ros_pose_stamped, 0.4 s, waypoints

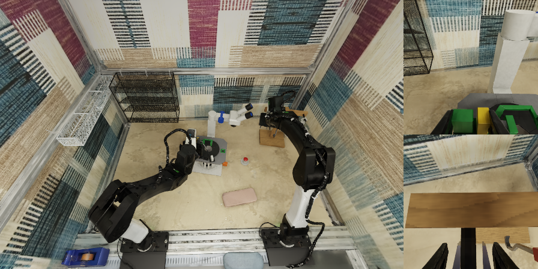R 532 -311 196, 64 -13 -76, -22 -98 -2, 48. L 394 85 223, 96 -19 -22, -19 -98 0, 37. Camera -112 56 884, 63 -1 -77, -3 -100 -1
right_pose: {position: {x: 0.5320, y: -0.3112, z: 0.1962}, orientation: {x: 0.932, y: -0.106, z: 0.346, w: 0.030}}
right_gripper: {position: 0.0483}
left_pose: {position: {x: 0.3935, y: 0.0850, z: 0.2232}, orientation: {x: 0.777, y: -0.077, z: 0.622, w: 0.060}}
left_gripper: {position: 0.0371}

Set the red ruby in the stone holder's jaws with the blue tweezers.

right_pose: {position: {x: 0.5335, y: -0.3123, z: 0.1918}, orientation: {x: 0.935, y: -0.100, z: 0.340, w: 0.034}}
right_gripper: {position: 0.0389}
left_pose: {position: {x: 0.3939, y: 0.0855, z: 0.2169}, orientation: {x: 0.774, y: -0.075, z: 0.626, w: 0.061}}
left_gripper: {position: 0.0261}
